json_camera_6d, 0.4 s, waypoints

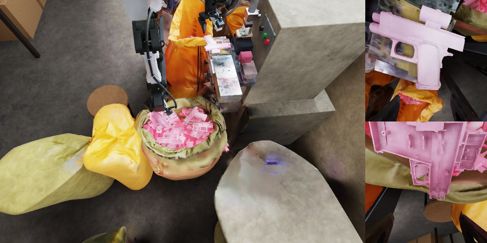R -155 -95 1151, -16 33 93, -69 64 -35, 87. L 149 -504 1080, 8 59 81, -91 38 -19, 65. Camera 811, 0 -45 -89
{"right": {"position": [-0.155, -0.095, 1.151], "rotation": [0.709, 0.694, -0.125, -0.685, 0.638, -0.351], "gripper": 0.087}, "left": {"position": [0.149, -0.504, 1.080], "rotation": [0.416, 0.716, -0.561, -0.906, 0.379, -0.189], "gripper": 0.065}}

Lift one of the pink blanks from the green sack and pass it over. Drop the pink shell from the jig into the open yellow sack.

{"right": {"position": [-0.154, -0.088, 1.148], "rotation": [0.712, 0.690, -0.133, -0.681, 0.632, -0.370], "gripper": 0.087}, "left": {"position": [0.148, -0.502, 1.081], "rotation": [0.418, 0.716, -0.558, -0.905, 0.378, -0.193], "gripper": 0.064}}
